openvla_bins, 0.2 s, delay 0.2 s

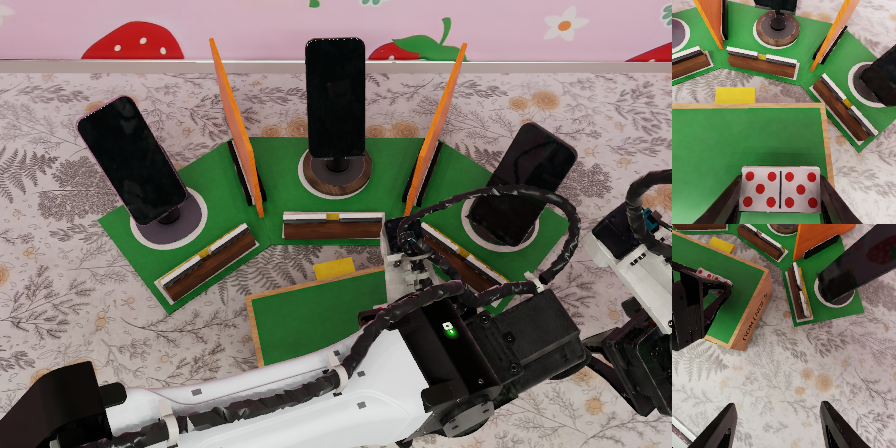R 235 91 583, -34 6 94, 79 -52 32, 62. L 67 92 682, -10 -19 98, 98 -19 6, 53. Camera 759, 0 -53 -85

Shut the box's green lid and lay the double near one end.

137 128 128 128 127 128 167 129 129 132 128 127 128 113
